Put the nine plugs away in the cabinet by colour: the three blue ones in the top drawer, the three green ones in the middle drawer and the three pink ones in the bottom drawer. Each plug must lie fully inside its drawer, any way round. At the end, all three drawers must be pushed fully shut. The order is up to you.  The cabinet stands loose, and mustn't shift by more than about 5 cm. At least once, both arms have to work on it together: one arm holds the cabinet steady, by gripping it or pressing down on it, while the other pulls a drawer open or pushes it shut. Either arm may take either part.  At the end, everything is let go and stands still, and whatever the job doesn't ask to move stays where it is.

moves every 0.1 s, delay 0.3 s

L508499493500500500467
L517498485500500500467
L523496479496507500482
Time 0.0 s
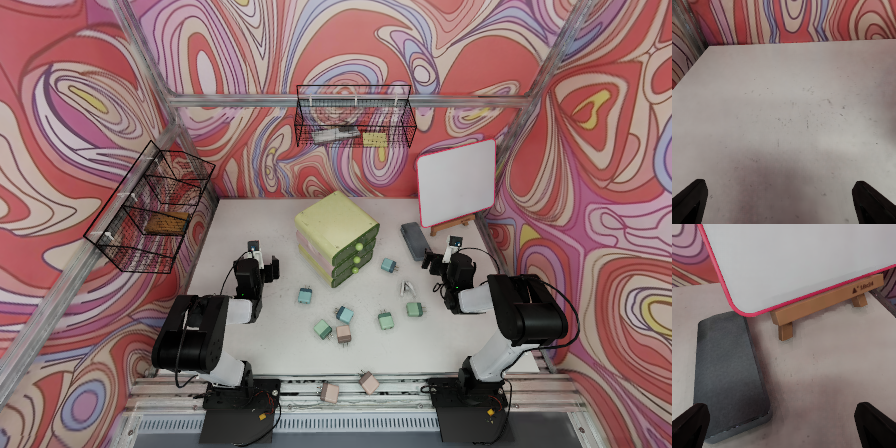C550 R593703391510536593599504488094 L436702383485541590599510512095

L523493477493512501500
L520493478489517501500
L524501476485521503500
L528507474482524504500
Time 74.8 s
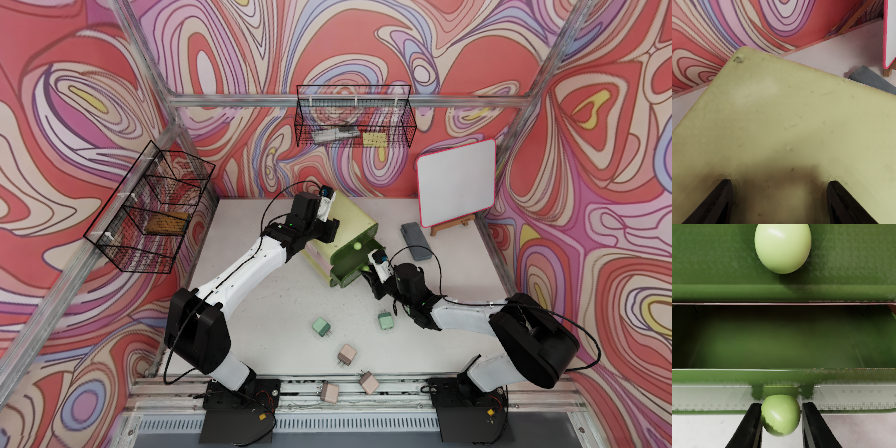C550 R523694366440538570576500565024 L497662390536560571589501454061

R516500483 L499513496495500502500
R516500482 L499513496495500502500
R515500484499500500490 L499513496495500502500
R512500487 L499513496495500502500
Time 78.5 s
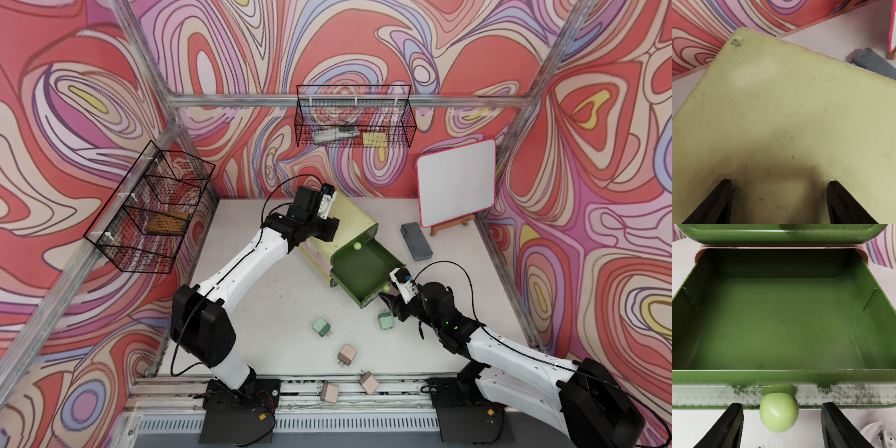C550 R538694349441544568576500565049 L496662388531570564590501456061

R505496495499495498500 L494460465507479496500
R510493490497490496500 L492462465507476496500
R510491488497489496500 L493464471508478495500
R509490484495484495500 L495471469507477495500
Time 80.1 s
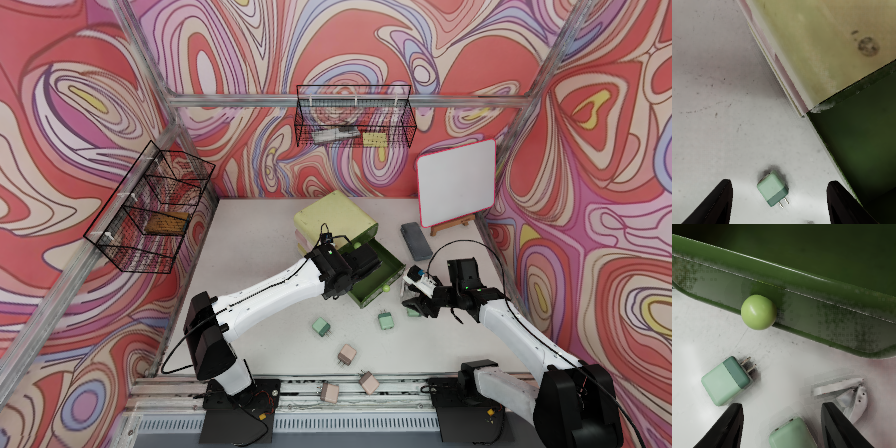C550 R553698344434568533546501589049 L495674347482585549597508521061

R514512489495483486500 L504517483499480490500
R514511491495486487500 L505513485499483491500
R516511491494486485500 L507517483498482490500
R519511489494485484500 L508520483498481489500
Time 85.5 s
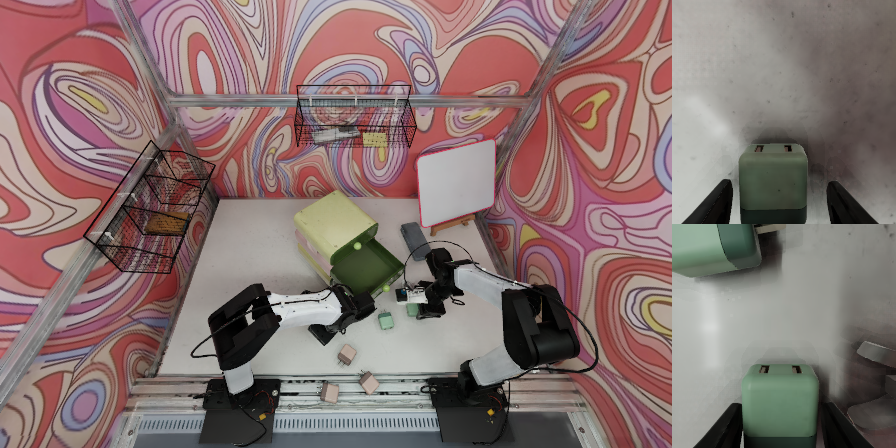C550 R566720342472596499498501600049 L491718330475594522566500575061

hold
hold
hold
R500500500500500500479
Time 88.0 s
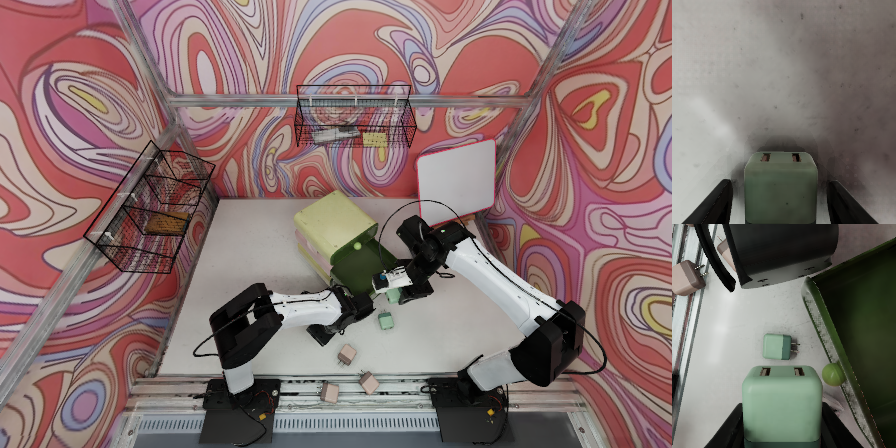C550 R542678335469595491473500596041 L490719330474594521566501576061

R471490527500493497490
R478494522501494498490
R480499519501493496490
R480502520501492495490
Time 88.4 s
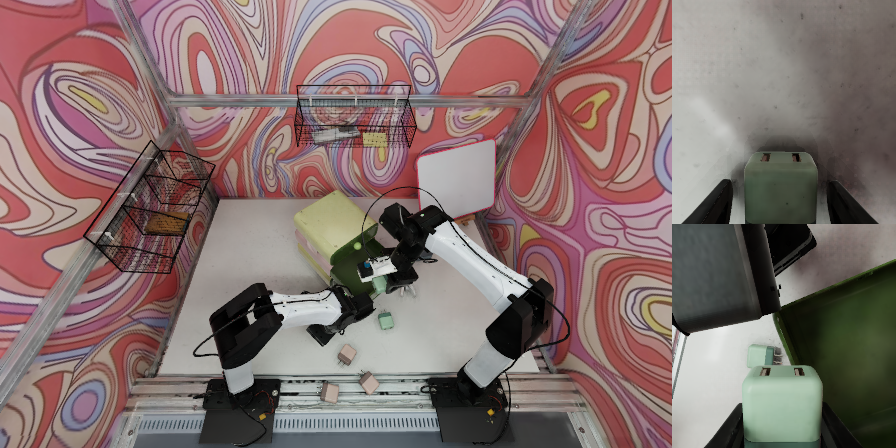C550 R532675342471595488468503595041 L490719330474594521566501576061

R475505525502491495490
R479519520502491495490
R487528511502491494490
R493525506502492495490
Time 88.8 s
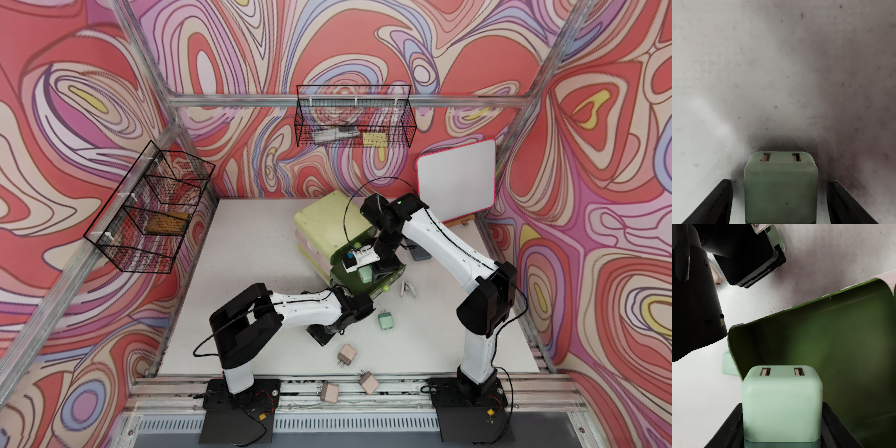C550 R524676351476596487462503593041 L490719330474594521566501576061

R495525505503494498490
R496525505502496500490
R497524503
R495516505503498502490
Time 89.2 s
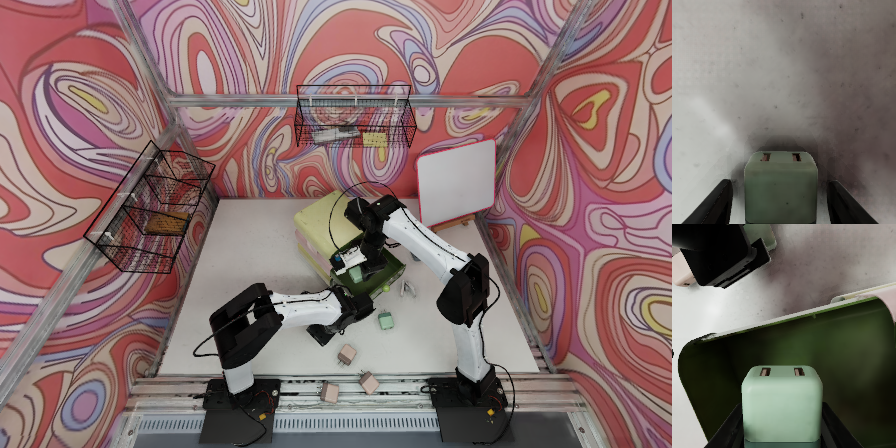C550 R519683354482597486457505590041 L490719330474594521566501576061

R494511505504498503490
R495507504504498503490
R496505504504498503490
R496502504504499503490
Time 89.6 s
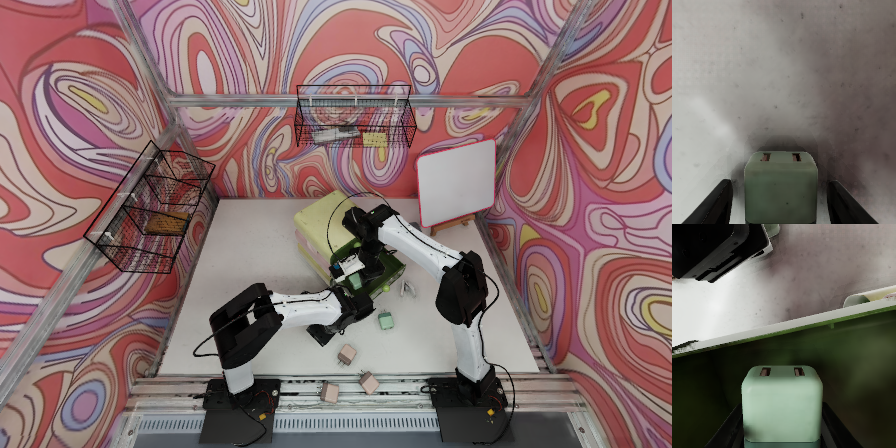C550 R519693353485598484455508589041 L490719330474594521566501576061

R496501503503499503490
R496500502503499503490
R497498502503499503490
R497496502503499503490
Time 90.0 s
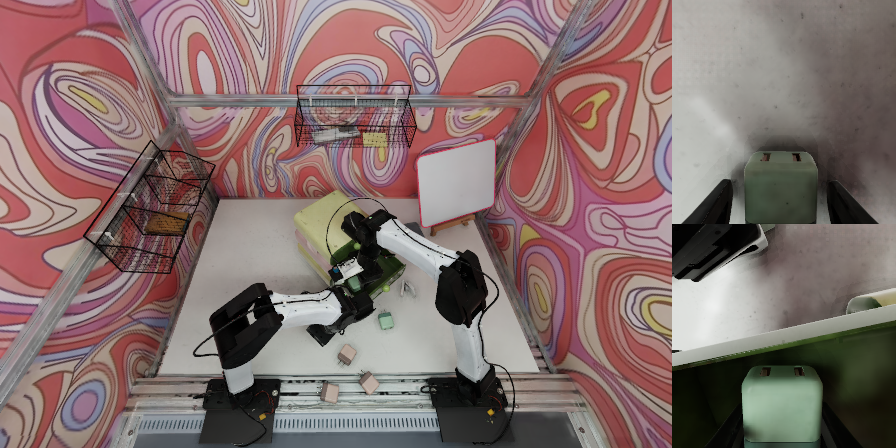C550 R519697354485598484455507589041 L490719330474594521566501576061

R498494502503499503490
R498494502503499502490
R498494502502499502490
R498493502502499502490
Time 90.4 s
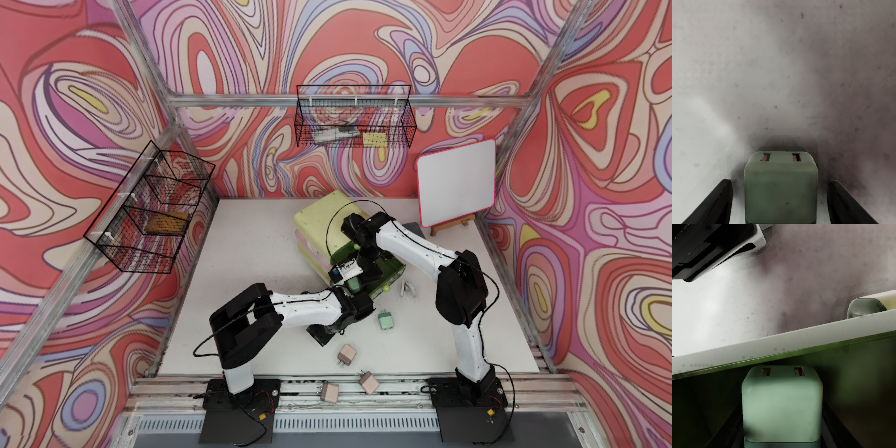C550 R519699354485598485455507589041 L490719330474594521566501576061

R498494502502499502490
R498494502502499502490
R499494501
R500494500
R500495499
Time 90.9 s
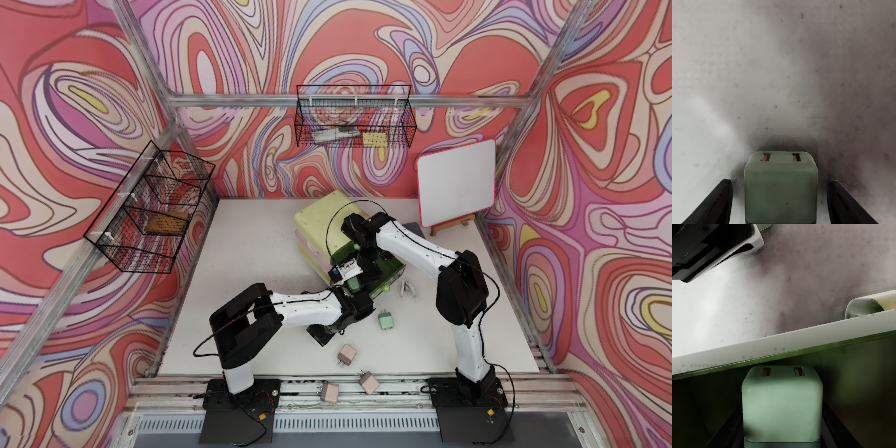C550 R518699354484598486455506589041 L490719330474594521566501576061

R500498499
hold
hold
hold
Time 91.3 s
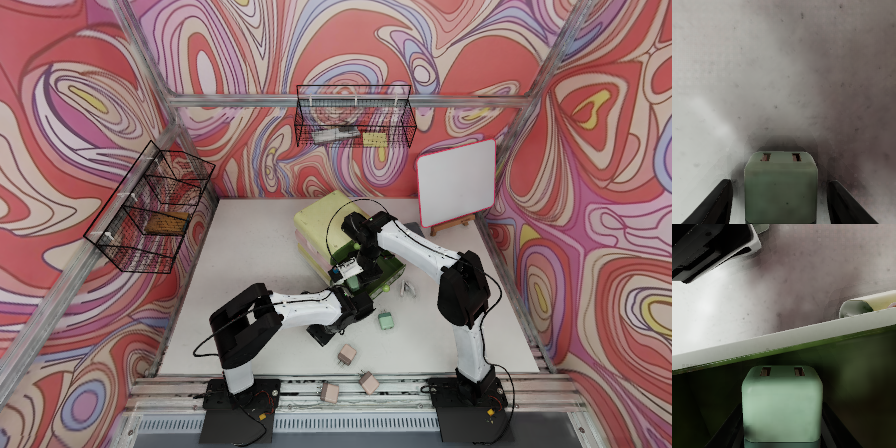C550 R518697354483598487454504589041 L490719330474594521566501576061

R500500499500500500514 L500500500500500500467
R500500499500500500510 L500500500500500500467
R500500499500500500507 L500500500500500500481
L500500500500500500488
L500500500500500500488
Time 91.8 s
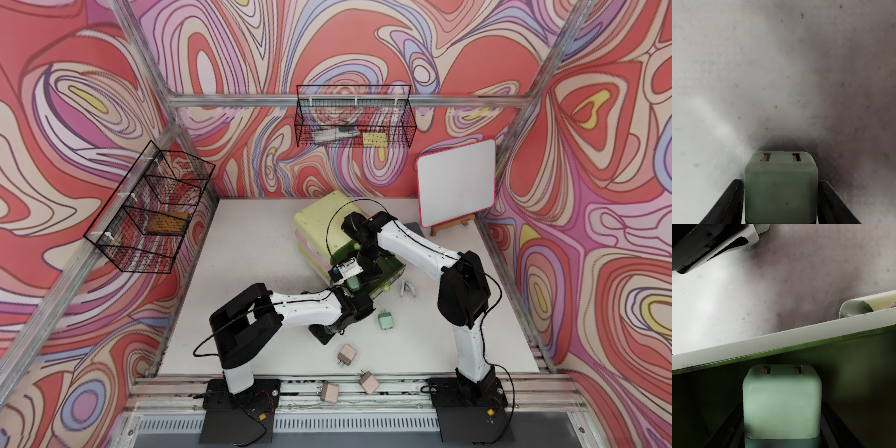C550 R518697354483598487454504589047 L490719330474594521566501576044

L500500500500500500488
R502490501
R502479501
R503465503500503500500
R505457503500505500500
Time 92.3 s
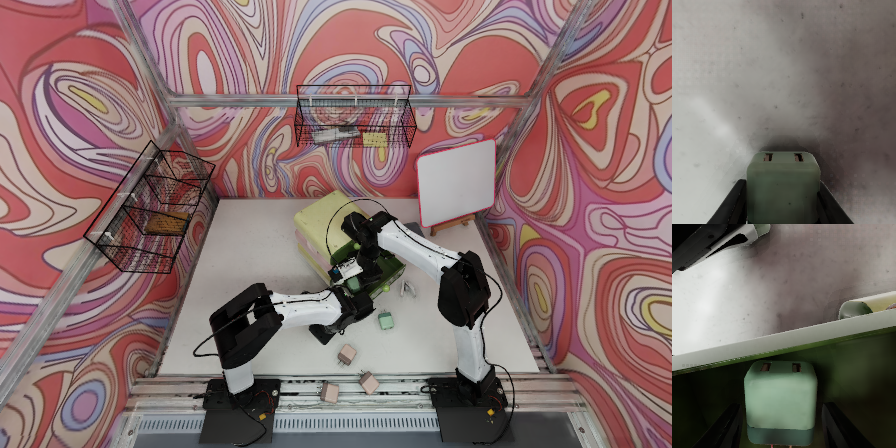C550 R518697354483598487454504589051 L490719330474594521566501576041

R508465501498506498500
R514474498496513496500
R518480497495520495500
R525486498495526495500 L499489501500505501490
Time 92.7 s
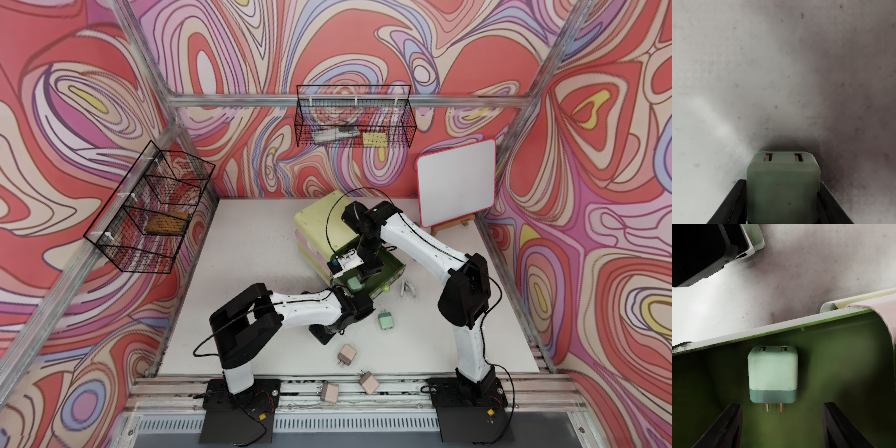C550 R517687356480598490454500589051 L490719330474594521566501576041

R530483500498530496500 L497478502501510502490
R534485500500531497500 L497464504502518503490
R537491499499531497500 L498450507504523503490
R536500500499531498500 L503441511506527503490
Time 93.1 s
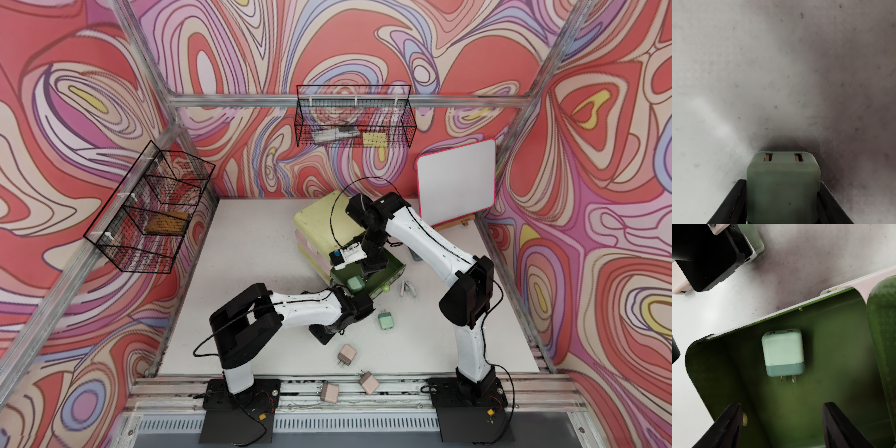C550 R521678355481598491468503595051 L490719330474594521566502575041

R533506503500532499500 L505440513507529504490
R531508505501531500500 L507443512507530505490
R530507507502531501500 L509444511507531506490
R519505510503523501500 L507458508506523504490
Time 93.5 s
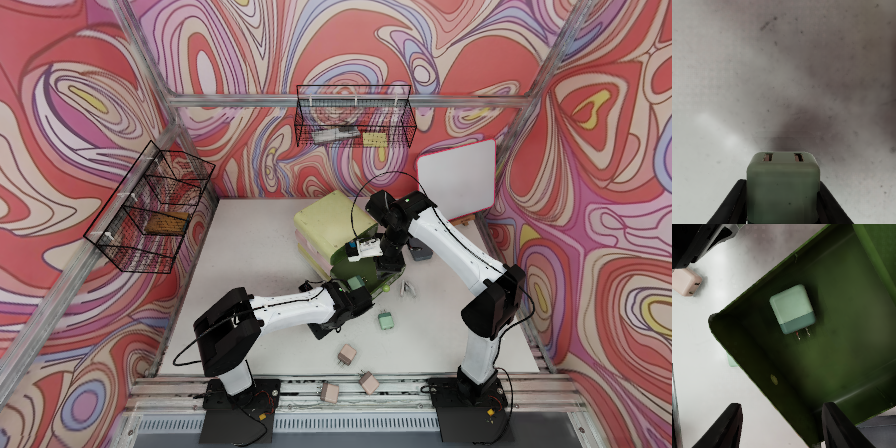C550 R532674352481598495496504600051 L490708331477594526579502561041

R519506509503523501500 L510458509506523503490
R521508508502524501500 L512456510505524503490
R518508507502520501500 L512461510505520502490
R522506507503522502500 L518459514506522500490
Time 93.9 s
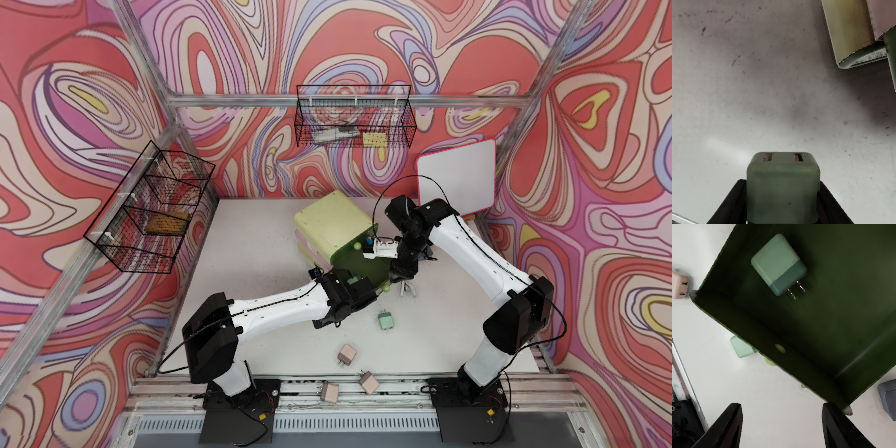C550 R541675350480598500522504598051 L493696334482592534592503540041

R523506507504524502500 L520461516506524501490
R518506507503519502500 L518466514506519500490
R520505508504521502500 L524470519505521500490
R521506508504523503500 L527476523504523501490
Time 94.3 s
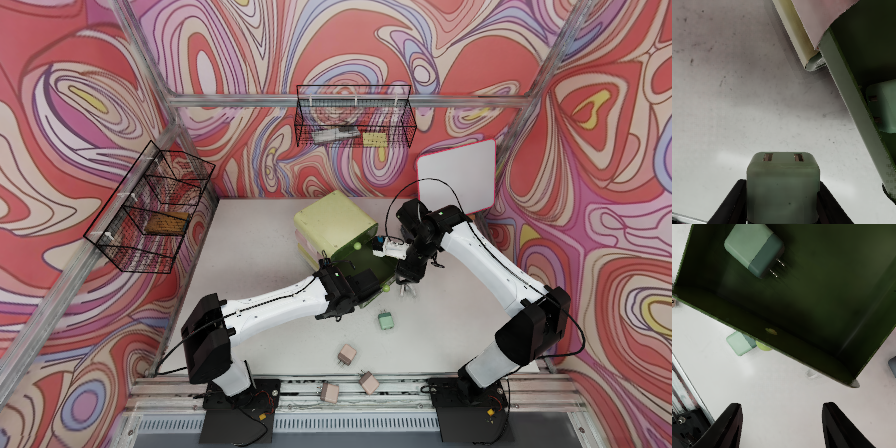C550 R546676350480598504537504593051 L497689336486592538597505524041

R519507507503519502500 L523481521503519501490
R521505507504521503500 L528483524502521499490
R522505508506523504500 L533485527502524498490
R519507507505519503500 L530486523502519497490
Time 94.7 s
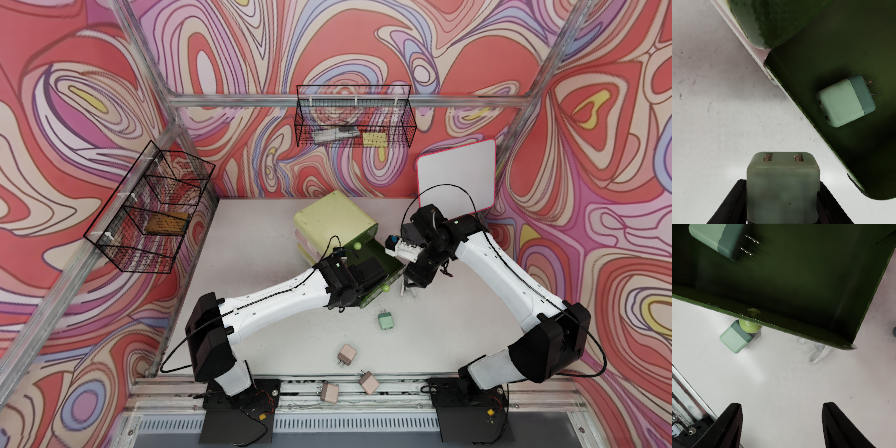C550 R554677348479597510556504583051 L504681341494591542600506502041

R521505507506521503500 L534488526502521497490
R522504509507523503500 L537489528501524497490
R518506508505519502500 L532488525502520496490
R521504508507521503500 L533490528502521496490
